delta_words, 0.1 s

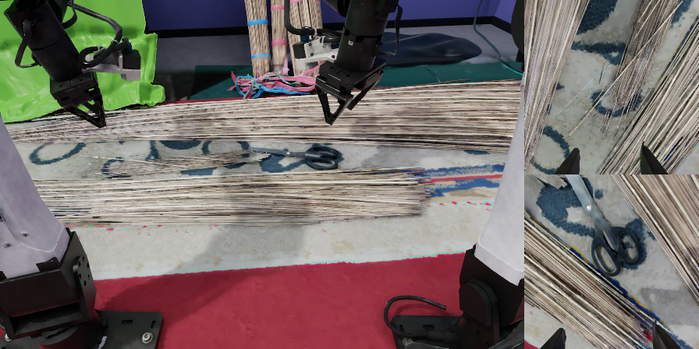R 134 291 504, -7 99 11, 69 -3 72, 61. L -309 300 517, 12 98 14, 44 8 -90, 43. Camera 432, -1 66 75, 100 2 0

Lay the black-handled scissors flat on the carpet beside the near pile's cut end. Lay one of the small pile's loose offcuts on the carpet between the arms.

R left 27 down 14 away 19 ccw 8 tipright 1 close 1 L left 7 down 22 away 12 tipnear 1 cw 9 tipleft 2 close 4
